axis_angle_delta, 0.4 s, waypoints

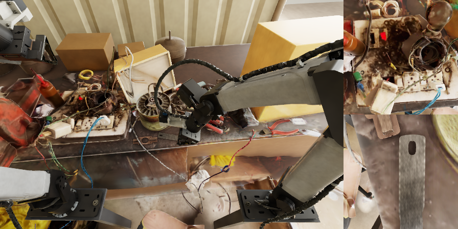R 216 -33 29, 1 39 -92, 99 -16 -6, 45. L 278 353 313, 47 1 -88, 0 -100 -1, 93. Camera -85 -5 552, 62 1 -79, 1 -100 -1

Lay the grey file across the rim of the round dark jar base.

right position: 0.7 0.3 -2.3; rotation: -0.52 -0.80 -0.31 2.1; gripper: 4.4
